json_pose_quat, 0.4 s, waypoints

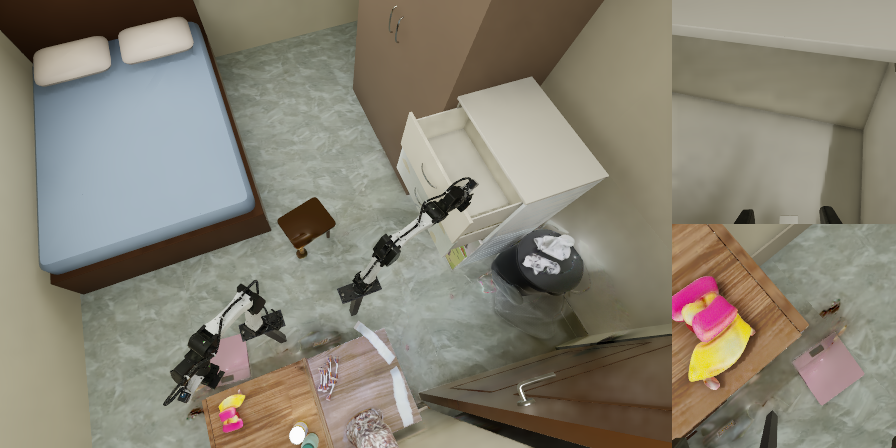R 177 -457 405, 39 -35 -85, -64 -77 2, 94. L -158 802 455, -26 91 -31, 96 27 0, 30. Camera 319 6 1778, -37 14 -92, 35 94 0
{"right": {"position": [0.177, -0.457, 0.405], "rotation": [0.104, 0.905, -0.326, 0.254], "gripper": 0.094}, "left": {"position": [-0.158, 0.802, 0.455], "rotation": [0.466, -0.488, -0.647, -0.354], "gripper": 0.030}}

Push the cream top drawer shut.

{"right": {"rotation": [0.104, 0.905, -0.325, 0.254]}, "left": {"position": [-0.096, 0.703, 0.448], "rotation": [0.514, -0.472, -0.583, -0.415], "gripper": 0.016}}
